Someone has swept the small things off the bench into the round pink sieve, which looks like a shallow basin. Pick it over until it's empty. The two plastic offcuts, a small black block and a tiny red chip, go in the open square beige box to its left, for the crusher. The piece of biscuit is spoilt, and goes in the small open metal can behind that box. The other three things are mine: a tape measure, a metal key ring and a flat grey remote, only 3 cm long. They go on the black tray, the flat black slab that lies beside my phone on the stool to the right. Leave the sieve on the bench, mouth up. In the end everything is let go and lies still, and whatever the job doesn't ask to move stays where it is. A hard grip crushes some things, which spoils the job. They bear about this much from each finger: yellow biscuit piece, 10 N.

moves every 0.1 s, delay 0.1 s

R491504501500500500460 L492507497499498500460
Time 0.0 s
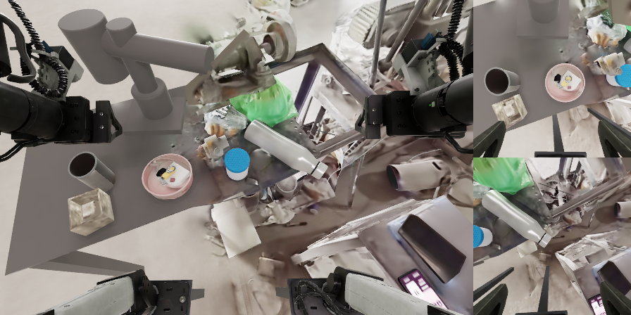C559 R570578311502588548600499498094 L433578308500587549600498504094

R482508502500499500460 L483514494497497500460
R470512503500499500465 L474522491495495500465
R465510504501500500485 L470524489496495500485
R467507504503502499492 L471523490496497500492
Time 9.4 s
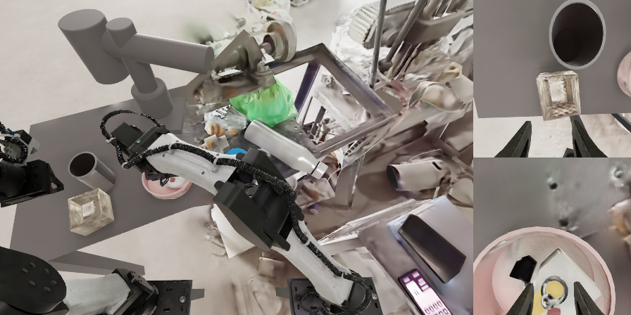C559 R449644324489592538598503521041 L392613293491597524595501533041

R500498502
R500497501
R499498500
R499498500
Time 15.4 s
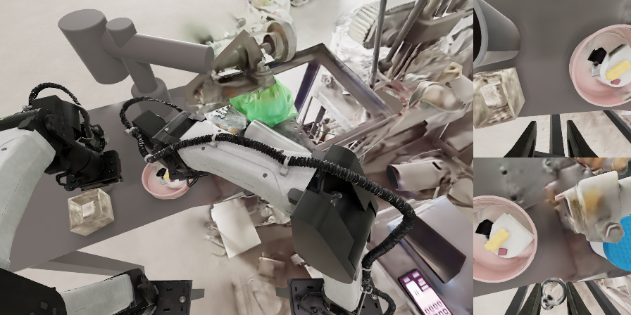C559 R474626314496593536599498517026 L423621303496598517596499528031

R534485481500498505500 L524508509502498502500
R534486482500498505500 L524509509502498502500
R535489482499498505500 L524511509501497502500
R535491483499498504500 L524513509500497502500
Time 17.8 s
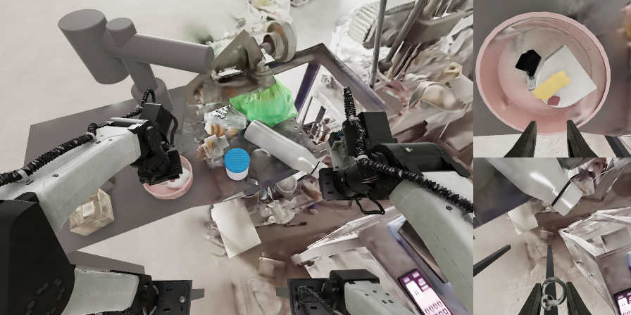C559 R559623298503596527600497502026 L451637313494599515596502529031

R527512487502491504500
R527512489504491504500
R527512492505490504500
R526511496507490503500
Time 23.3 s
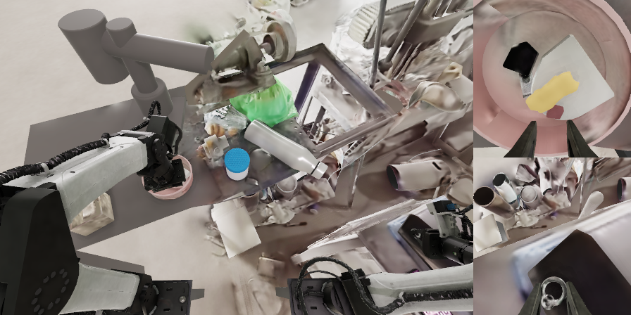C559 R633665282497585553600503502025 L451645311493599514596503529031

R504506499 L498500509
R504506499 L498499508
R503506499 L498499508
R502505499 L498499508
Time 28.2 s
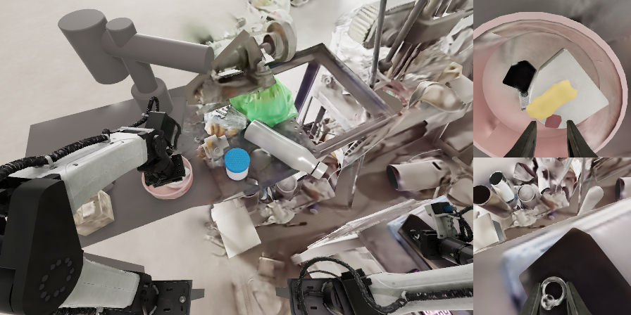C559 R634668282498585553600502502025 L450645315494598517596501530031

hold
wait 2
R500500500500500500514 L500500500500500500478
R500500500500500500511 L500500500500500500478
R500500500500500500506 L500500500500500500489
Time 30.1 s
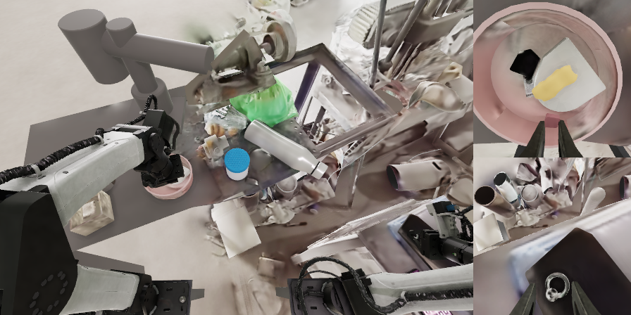C559 R633665281495585552600504502036 L451640313494599515595502530014

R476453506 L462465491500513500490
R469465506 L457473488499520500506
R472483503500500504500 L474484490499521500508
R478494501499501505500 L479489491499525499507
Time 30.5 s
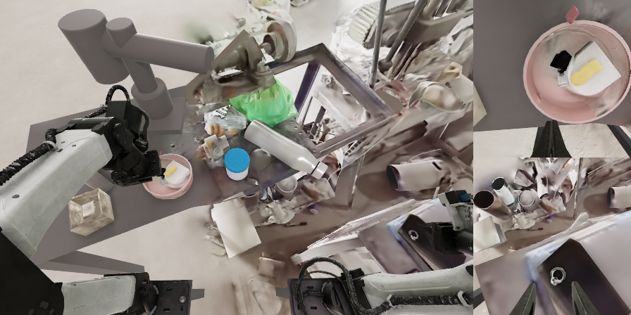C559 R631650283500584553600498503036 L438631309493598517597502525003

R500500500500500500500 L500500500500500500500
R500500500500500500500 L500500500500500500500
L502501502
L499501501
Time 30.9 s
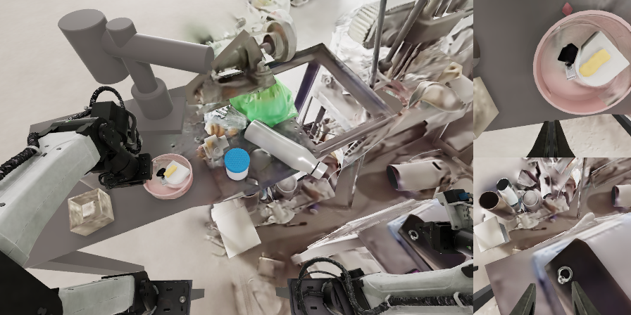C559 R629650283499585553600500503036 L436629307495599516598502518005

L498501501
L498501501
L498501501
L499501502
L499500502
L499500502
L499501509499507499495
L500501516498514498495
L500502524497522497500
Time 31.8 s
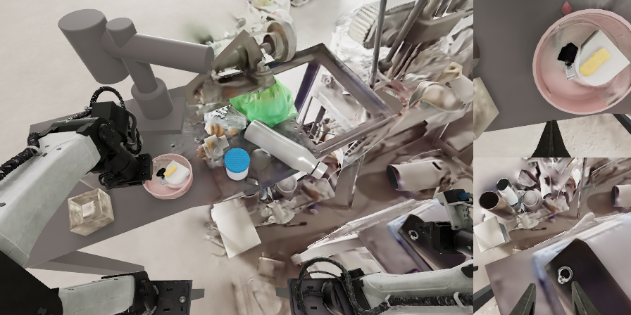C559 R629650283499585553600500503036 L436630307495599516599502515000

L501502530497526496500
L502502530496528495500
L504502528495529495500
L504503527494530494500
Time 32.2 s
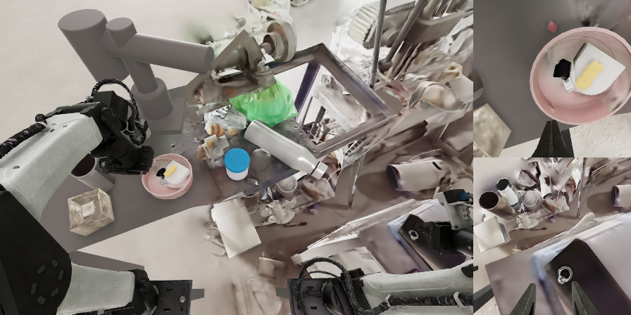C559 R629650283499585553600500503036 L435630315499599513600502493000

L504504525494530494500
L504505524493530494500
L505505522492530495500
L505506522492530495500
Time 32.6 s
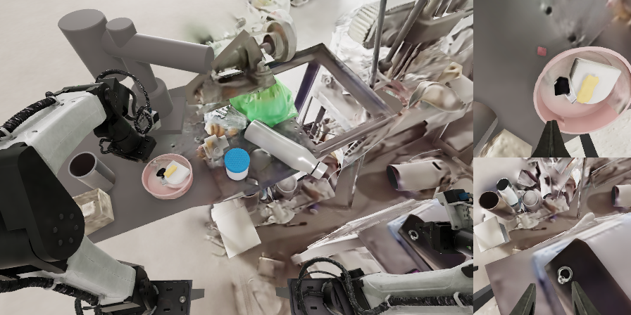C559 R629650283499585553600500503036 L434631325504600508594499466000

L505508520491530495500
L506509519491530495500
L506510518490531496500
L506513516490529496500
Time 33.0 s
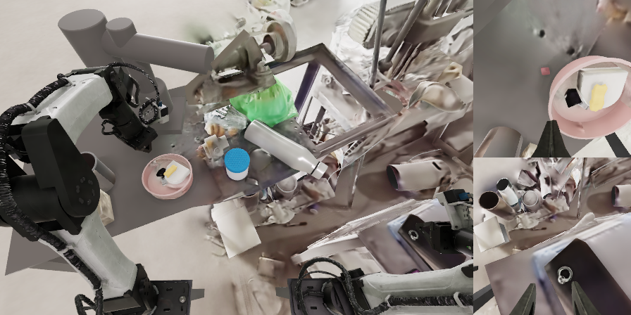C559 R629650283499585553600500503036 L433632334506600502582496443000

L506515512490526497500
L507517507490523497500
L508513500491516498500
L508514497493511498500
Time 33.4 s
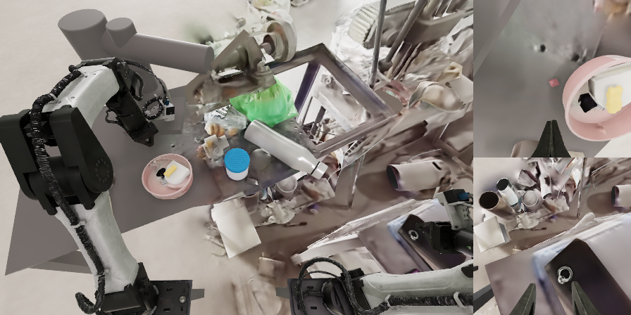C559 R629650283499585553600500503036 L433634341507600496568493427000

L507514495493507498500
L506517496494506499500
L506519496494505499500
L506520496494504499500
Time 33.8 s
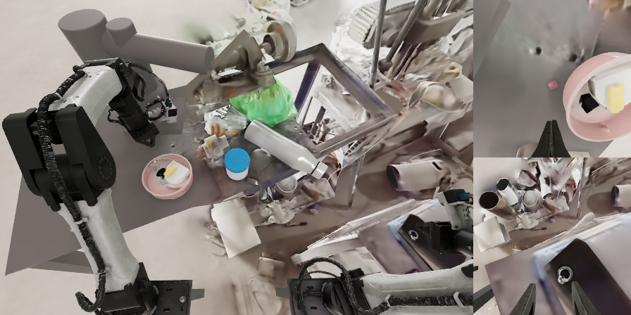C559 R629650283499585553600500503036 L433636341507600494563491423000

L506522497495504499500
L506523497495503499500
L506521498495503499500
L506518499496503499500
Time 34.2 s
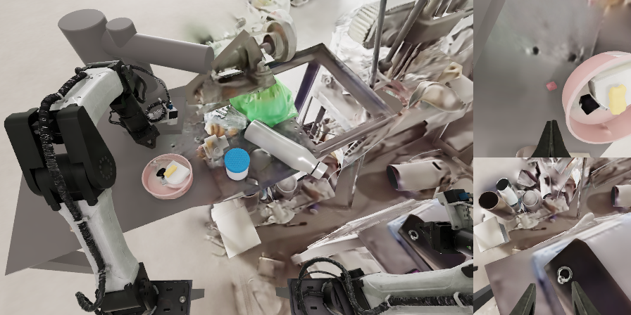C559 R629650283499585553600500503036 L433637340508599493563490423000

L505517499496503499500
L506516499496503499500
L506516498495503499500
L505513498496503499500
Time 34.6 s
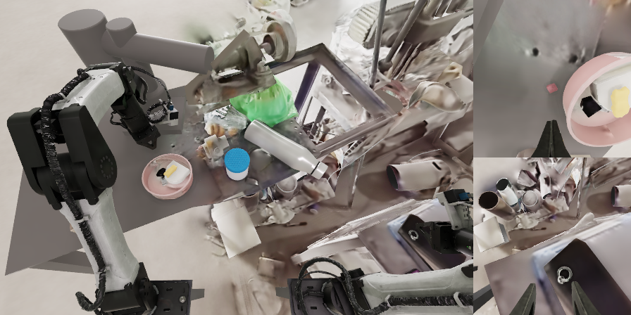C559 R629650283499585553600500503036 L434639340508599492562489422000

L503507499
hold
hold
hold
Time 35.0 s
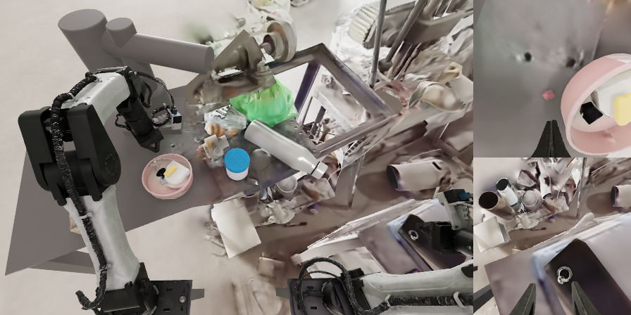C559 R629650283499585553600500503036 L435642340508599489560487421000

L502504501498499499500
L503509502496499497500
L503515501497499497500
L504515499497499498500
L504512497
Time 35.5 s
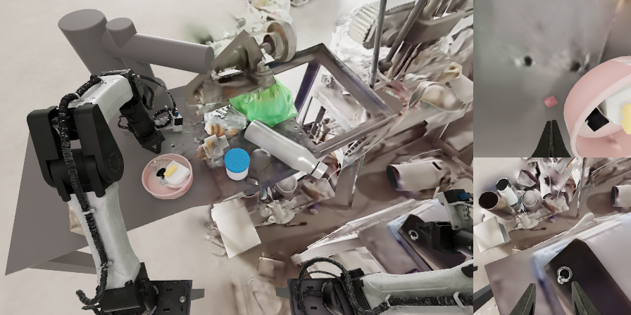C559 R629650283499585553600500503036 L435645340508599487560484422000

L504510498
L504512498
L504511499
L504513499
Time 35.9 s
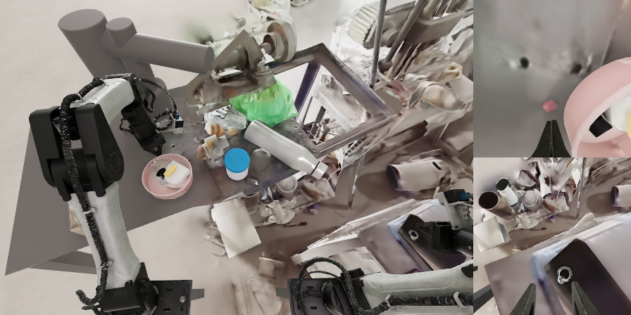C559 R629650283499585553600500503036 L435648340508599486560484422000

L504513499
L504512499
L504511499
L504509499
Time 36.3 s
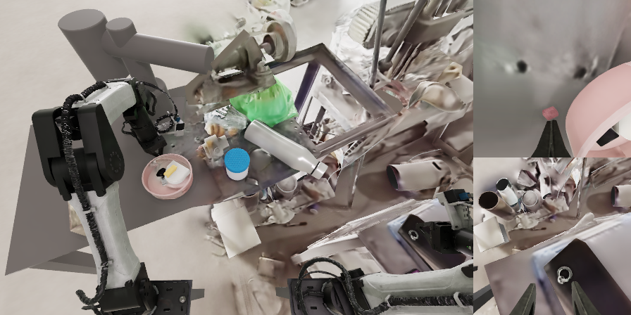C559 R629650283499585553600500503036 L435651340508599486560484422000

L504506499
L504505499
L504504499
L504504499
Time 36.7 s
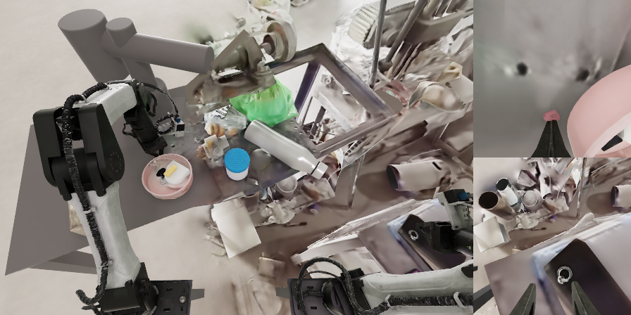C559 R629650283499585553600500503036 L435652340508599487560484422000

L504504498
L504503498
L503502499
L503502499
L503502499
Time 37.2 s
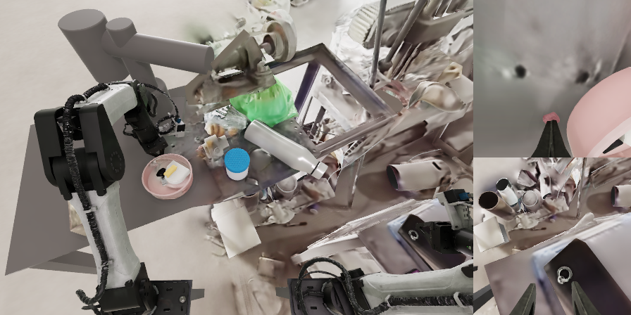C559 R629650283499585553600500503036 L435652340509599486560484422000

L502501499
L501501499
L501501499
hold
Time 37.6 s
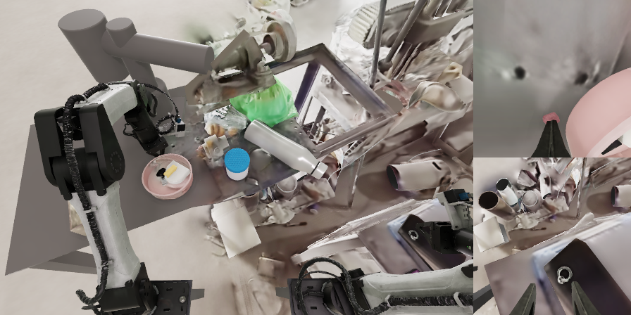C559 R629650283499585553600500503036 L435652340510599486560483422000

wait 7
L499501502
L497501506
L496501509
L494501512
L493501516
L491501519503500500500
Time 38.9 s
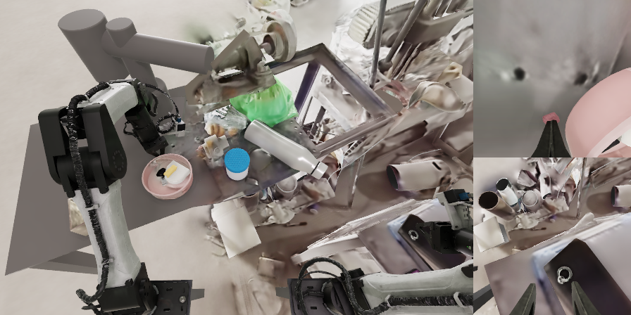C559 R629650283499585553600500503036 L436652340511598483560480423000

L489501521504500500500
L488501522505501501500
L488494518505501501500
L489487513505501502500
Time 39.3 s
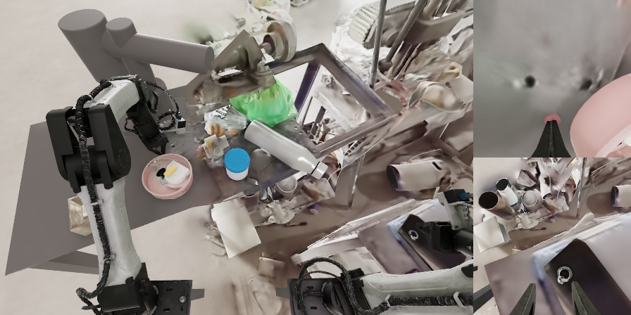C559 R629650283499585553600500503036 L436652343512598482560478423000

L490475508505501502500
L491464505504501502500
L490447504504500502500
L490433502503499502500
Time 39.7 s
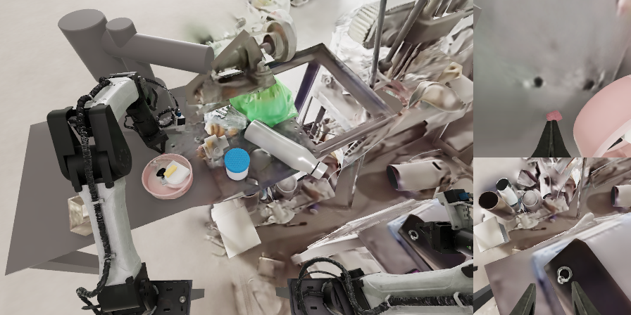C559 R629650283499585553600500503036 L436649345512598484560480423000

L490442499503492503527
L490458494503485504527
L491475490501478504518
L490474494504475505500
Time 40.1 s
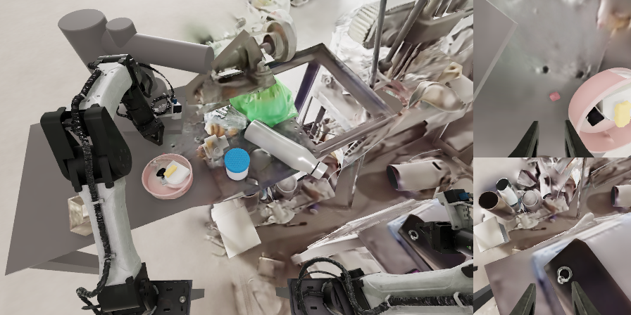C559 R629650283499585553600500503036 L435640346512598485565481426026

L489469503509473507500
L488467509513473508500
L488473512513475509500
L487480513513478508500
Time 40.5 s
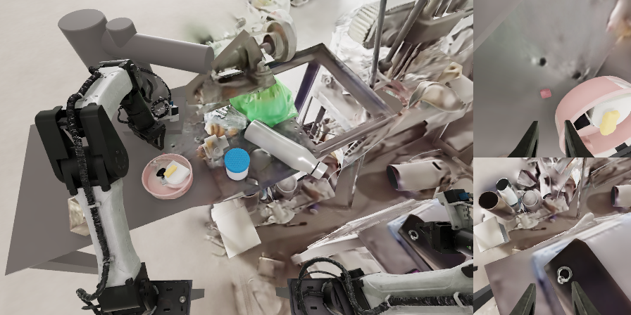C559 R629650283499585553600500503036 L436641343512598485581482444026

L487481513512484507500
L487482512511490507500
L487479514512494506500
L487479512511497506500
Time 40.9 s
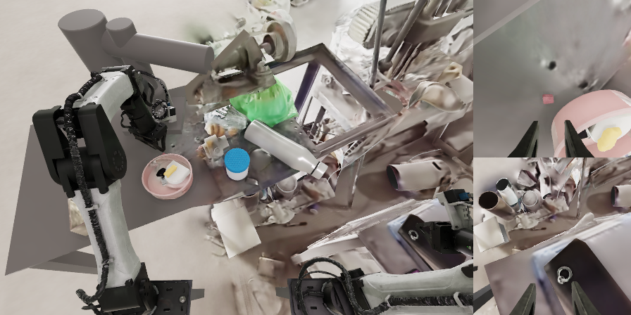C559 R629650283499585553600500503036 L436644343511599487588484456026

L487478511511498506500
L487478511511499506500
L487478511511499506500
L487475512511499506500
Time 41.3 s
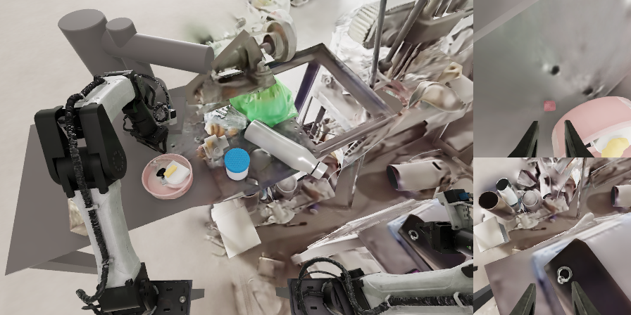C559 R629650283499585553600500503036 L436648343511599488589484457026

L487472513511499506500
L487470513510499506500
L487469511510499506500
L487469511510499506500
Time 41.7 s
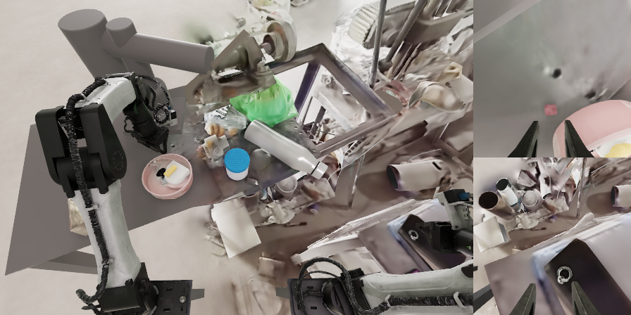C559 R629650283499585553600500503036 L436649343511599488589485457026

L487469511510499506500
L488471511509499505500
L490478509507499504500
L493487507505499503500
